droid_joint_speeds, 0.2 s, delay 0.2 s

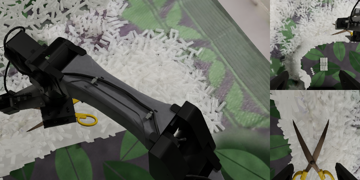R joints 38 136 133 -71 -2 -51, 410 99 114, 18 19 -96, 98 -4 18, 75. L joints 12 77 98 -85 6 11, 273 270 305, 44 -1 -90, -1 -100 0, 92. Camera 54 10 807, 44 -13 -89, -28 -96 0

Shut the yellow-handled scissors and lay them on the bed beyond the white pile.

[-0.01, 0.01, -0.09, 0.10, -0.02, -0.02, 0.20, 0.00, 0.00, 0.00, 0.00, 0.00, 0.00, 0.00]
